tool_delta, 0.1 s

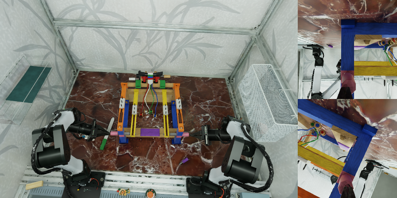R 229 852 365, -84 50 21, 2 42 -91, 0. L -212 850 372, 87 50 1, -1 1 100, 0. Camera 967, 0 82 57, 100 0 0

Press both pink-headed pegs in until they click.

R497498505501500500500 L497503505500499502500
